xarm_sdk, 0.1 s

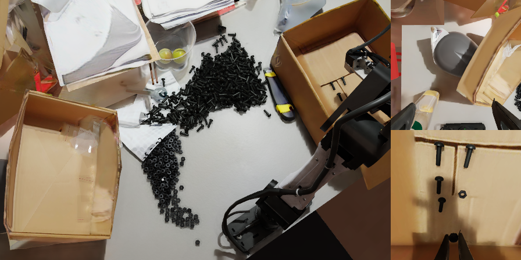R 83 -570 64, 5 -1 -100, -7 -100 1, 9. L 269 274 304, 43 -2 -90, -1 -100 2, 92. Camera -14 -18 932, 29 -19 -94, -55 -84 0
right.set_servo_cartesian([82.7, -569.9, 64.4, 179.5, -2.9, -3.8])
right.set_gripper_position(86)
left.set_servo_cartesian([269.0, 273.7, 303.9, 179.0, -25.6, -0.1])
left.set_gripper_position(849)

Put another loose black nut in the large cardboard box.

right.set_servo_cartesian([80.4, -568.0, 51.2, 180.6, -3.8, -3.4])
right.set_gripper_position(39)
left.set_servo_cartesian([269.1, 273.8, 304.1, 178.9, -25.6, -0.1])
left.set_gripper_position(850)
